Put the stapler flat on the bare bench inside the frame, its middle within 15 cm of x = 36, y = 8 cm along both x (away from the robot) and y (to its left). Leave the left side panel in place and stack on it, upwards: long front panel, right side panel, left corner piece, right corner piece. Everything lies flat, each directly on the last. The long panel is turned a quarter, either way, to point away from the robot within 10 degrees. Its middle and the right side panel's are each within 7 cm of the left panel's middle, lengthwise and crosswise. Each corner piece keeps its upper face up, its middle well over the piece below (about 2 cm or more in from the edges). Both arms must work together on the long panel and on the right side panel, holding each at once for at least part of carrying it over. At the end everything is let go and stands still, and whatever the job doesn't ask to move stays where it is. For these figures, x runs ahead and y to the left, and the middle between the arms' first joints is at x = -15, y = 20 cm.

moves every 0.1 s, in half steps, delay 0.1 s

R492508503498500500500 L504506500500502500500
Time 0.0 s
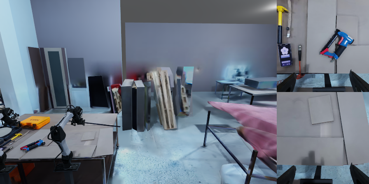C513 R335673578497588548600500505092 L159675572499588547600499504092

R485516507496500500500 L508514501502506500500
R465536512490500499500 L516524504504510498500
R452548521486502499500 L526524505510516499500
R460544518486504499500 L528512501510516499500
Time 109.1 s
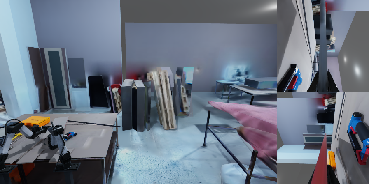C513 R264709595493498600500600502014 L205712642535502593498400503013

R401532468494496495490 L407498462501498508490
R407532470494496495490 L411498463503498508490
R405534468492496497490 L412496461503498508490
R403538464492498497490 L410498460503498508490
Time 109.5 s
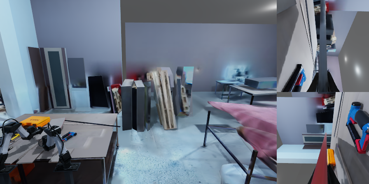C513 R252710590494499600500600501014 L194714639537504593498400505013

R409538464494498497490 L418494461503498508490
R407540462494498499540 L418492461505500511490
R404540460494500499540 L416492459505500511490
R411560463492500481533 L422486462508500515490
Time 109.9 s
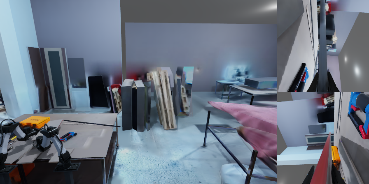C513 R240705585495496600485599503040 L182718634538509592494401512013

R416606459487502452506 L437456471525504527490
R418624457486504440500 L444438478536508536490
R435626465487502434500 L461434484536508536490
R432628463487500432500 L464440482534508536490
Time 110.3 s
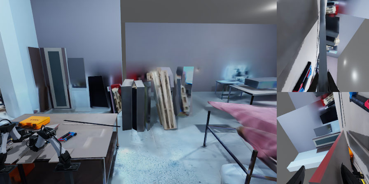C513 R229702580498495600468595504060 L170724629539514591489403520013

R456624463487498428500 L450448479532512536490
R470622457489492429500 L433456471532518538490
R488620463490492427500 L440456474532520538490
R516622461492494423500 L428456474536526544490
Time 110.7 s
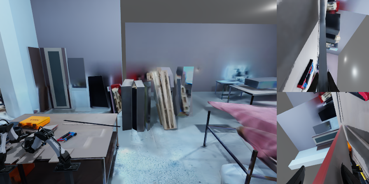C513 R221702573492496600465594501060 L164725625544514589489403521013

R543624458492494421500 L418452475539532548490
R549620471492500419500 L430450481540528544490
R542606460496502423500 L442448480540530540490
R534608445498500425500 L458448480538534538490
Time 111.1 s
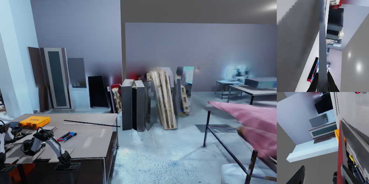C513 R220704566482496598465593497060 L152729622550517585500402520013

R527636451497502413500 L486440484532532525490
R527662473498506405500 L502434484525526511490
R532660499500510403500 L513432487520524502490
R534658506500512401500 L517428490516522498490
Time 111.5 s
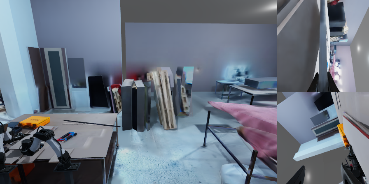C513 R220699559478495597457590495060 L146731621552519584518402511013

R532658505500510401500 L517426490515522493490
R530656505500510401500 L517428490515520493490
R526644505502510408500 L515434490513518495490
R512630477502502420500 L502448484510522499490
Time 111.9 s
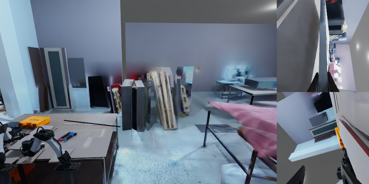C513 R223705559480498598466594495060 L147729621554516582516402509013

R504612446501494430500 L490462481510526503490
R494586419502486446500 L482478480511526509490
R491568411502482458500 L480490480513524513490
R495568415502482464500 L490508481515522514490
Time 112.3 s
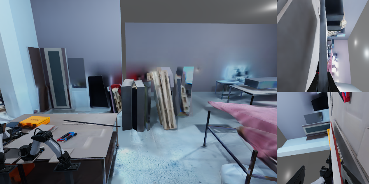C513 R223715549475502597484599494060 L142725620561517577514402511013

R497570417504484464500 L498522482517524512490
R497566417503484468500 L506534483515524508490
R500578420506482466500 L514548481512522501490
R504590424506482466500 L520558482509520495490
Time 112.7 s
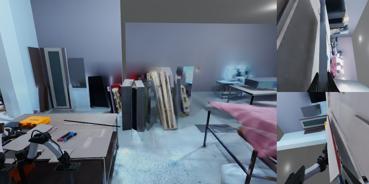C513 R221718536466503594486599491060 L139725620562519576523403506013

R507598430506482464500 L522558480503518490490
R512612445508482465500 L524550480503516488490
R517620457507482469495 L524540482503516488490
R519626468510484465500 L524538480501516486490
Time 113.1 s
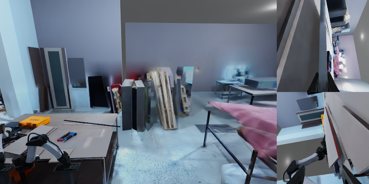C513 R221726526457505590486598488059 L138731620563519575526404503013

R515626475512484461500 L526536479497516486514
R510624481512486463500 L524530478499516488508
R509614487512488461500 L526526479498514498518
R507598491514490461500 L524534480499510510510
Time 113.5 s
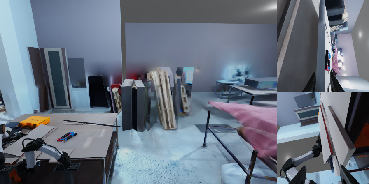C513 R223739523453505588487598487055 L139730619566517573523403502025

R503568490511492467500 L524538482503508524517
R501556490512492465500 L521532488508506535511
R497548490512492465500 L517532492512506541507
R497544492511492469500 L515536495509506545500
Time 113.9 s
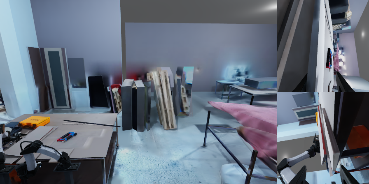C513 R224744523453506588489599488055 L139733617566522572527404505045

R497544492511492469500 L504544496510506543500
R497544492511492469500 L496544498508506539500
R499538492511494471500 L486538499509506531500
R497520494508496481500 L476536499507506527500
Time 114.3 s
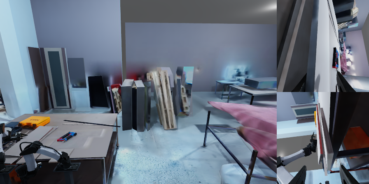C513 R224747522451507587496599490055 L139734617564529572537407504046

R496508498505498490500 L470538499508506523500
L462544494506504519500
R502504500 L459552490503504514500
L463558486499504510500
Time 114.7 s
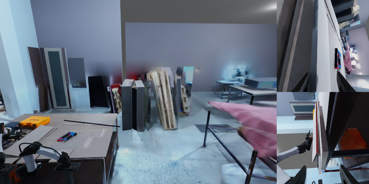C513 R224749521450508586503600493055 L135730619562531572544410500047

L479564486499506508500
L496586481489504505500
L504598480484502502500
L502600480482502502500
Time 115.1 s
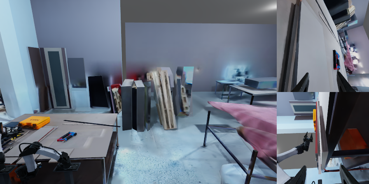C513 R224749521450508586503600493055 L129722620562527574546412493047

L500600480482500502500
L498598482482500502500
L498600482482500502500
L498598482482502502500
